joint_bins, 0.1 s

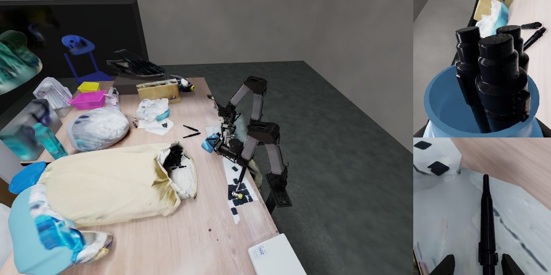R joints -32 93 32 -38 -53 -98, 225 -203 23, 34 74 -58, 89 -46 -6, 49. L joints -38 115 31 82 4 64, 352 -65 109, 73 -68 -4, -32 -28 -91, 83. Camera 461 783 954, -7 -73 -68, -100 9 0

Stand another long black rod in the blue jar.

128 130 127 131 129 129 138 128 128 128 128 128 128 116
